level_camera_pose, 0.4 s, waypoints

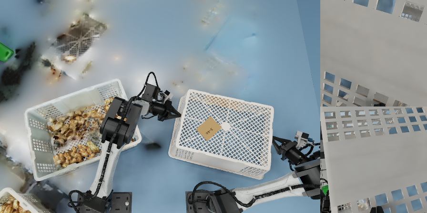R 527 911 197, -46 43 78, 33 89 -30, 0. L 99 930 314, 91 38 -15, 40 -90 16, 0. Camera 1059, 1 93 36, 100 -1 0
R632728299454543578533589470000 L525732329591538485540410516000

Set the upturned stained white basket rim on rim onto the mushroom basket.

R622727300447538576521592468000 L527723327592534482537408511000
